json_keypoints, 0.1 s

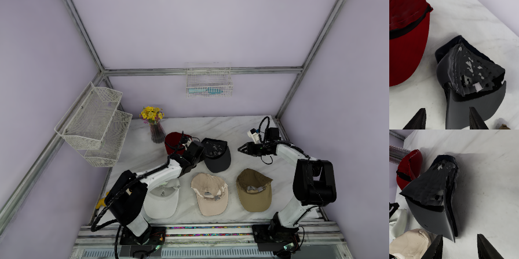R 392 -209 104, 35 70 -63, 21 -71 -68, 39. L 363 39 121, 66 -28 -70, 19 -83 52, 48. Camera -92 58 883, 64 0 -77, -1 -100 -1
{"right": {"points": [349.7, -292.6, 178.7, 385.4, -188.0, 123.5, 397.6, -229.6, 83.8]}, "left": {"points": [283.3, 71.9, 204.2, 369.4, 10.2, 138.3, 356.3, 67.1, 103.1]}}

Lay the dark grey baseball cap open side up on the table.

{"right": {"points": [352.0, -285.6, 174.9, 388.1, -178.9, 124.0, 400.9, -219.6, 82.4]}, "left": {"points": [283.3, 71.9, 204.2, 369.5, 10.0, 138.5, 356.2, 67.3, 103.0]}}
